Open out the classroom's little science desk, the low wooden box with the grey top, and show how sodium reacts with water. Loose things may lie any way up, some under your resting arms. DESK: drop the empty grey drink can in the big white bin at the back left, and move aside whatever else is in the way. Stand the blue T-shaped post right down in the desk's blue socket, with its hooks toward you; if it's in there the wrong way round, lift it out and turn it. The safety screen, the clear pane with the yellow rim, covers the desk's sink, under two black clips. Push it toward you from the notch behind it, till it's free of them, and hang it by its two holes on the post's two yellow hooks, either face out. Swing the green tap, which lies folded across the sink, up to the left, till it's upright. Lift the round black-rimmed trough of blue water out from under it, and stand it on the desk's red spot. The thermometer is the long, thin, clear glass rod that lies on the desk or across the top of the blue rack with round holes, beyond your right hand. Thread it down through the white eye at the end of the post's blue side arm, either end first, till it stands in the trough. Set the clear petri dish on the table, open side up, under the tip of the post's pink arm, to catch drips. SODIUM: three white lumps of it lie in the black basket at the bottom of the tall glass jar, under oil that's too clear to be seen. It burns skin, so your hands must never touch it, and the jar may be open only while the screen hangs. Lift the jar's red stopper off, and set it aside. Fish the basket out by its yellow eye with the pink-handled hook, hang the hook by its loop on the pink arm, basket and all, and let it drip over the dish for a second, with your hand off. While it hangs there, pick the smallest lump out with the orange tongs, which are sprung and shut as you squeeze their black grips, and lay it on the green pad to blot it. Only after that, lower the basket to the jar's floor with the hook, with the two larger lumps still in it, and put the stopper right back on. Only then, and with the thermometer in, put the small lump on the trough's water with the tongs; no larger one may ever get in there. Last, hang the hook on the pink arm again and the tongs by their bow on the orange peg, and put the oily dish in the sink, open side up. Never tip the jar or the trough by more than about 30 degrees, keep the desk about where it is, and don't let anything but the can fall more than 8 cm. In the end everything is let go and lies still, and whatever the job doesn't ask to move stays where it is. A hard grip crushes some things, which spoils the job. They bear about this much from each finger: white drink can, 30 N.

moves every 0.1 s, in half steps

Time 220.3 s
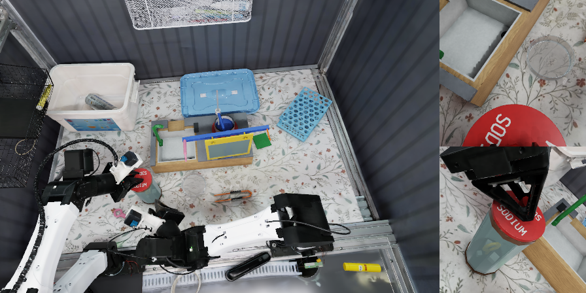C563 R444684297447541575559454567030 L430688320557571542559500419022

L500498500500500500495
L500498500500500500505
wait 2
L503486492496502498490
L505472486494502498490
L494456504495500494490
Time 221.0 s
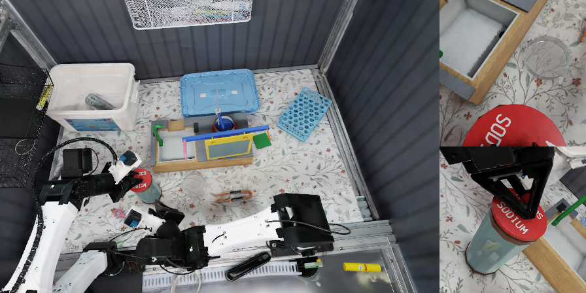C563 R444684297447541575559454567030 L430686319557571540559499419022

L484448521495498488490
L467462541493494483490
L458478553494490479490
L453486556494488477490
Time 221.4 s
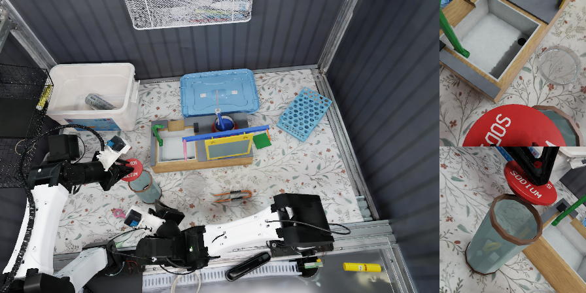C563 R444684297447541575559454567030 L423681327557571542565492424022

L470488544498494480490
L470494546501490484490
L466506549505486488490
L453514562507478491490
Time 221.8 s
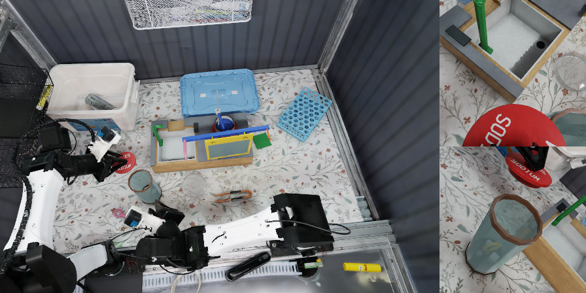C563 R444684297447541575559454567030 L416682334557569544570486430022

L459510557507480493490
L466528551510476497490
L466546545512472503490
L469572536511468509490
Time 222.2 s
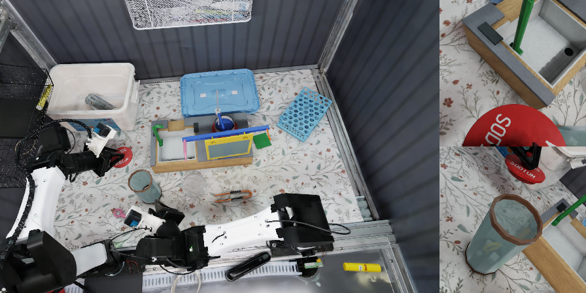C563 R444684297447541575559454567030 L412688340552568551578487439022

L472576530513468513490
L476566528519470516490
L478554528521472518490
L480548528521474516490
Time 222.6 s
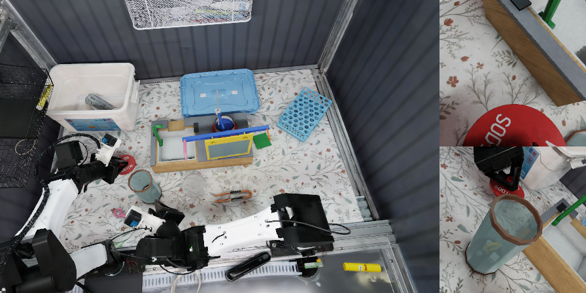C563 R444684297447541575559454567030 L410703340541571557586492449022

L480546526519476516490
L482538523515480511490
L486530519513484509490
L488524519513488507490
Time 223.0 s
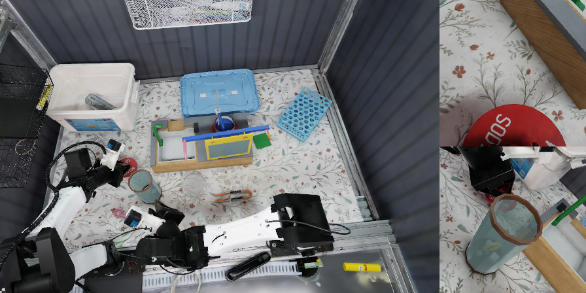C563 R444684297447541575559454567030 L409709341533571562590497456022

L493528515511490507490
L493530513510494505490
L495528512510494505490
L493526513510496503490
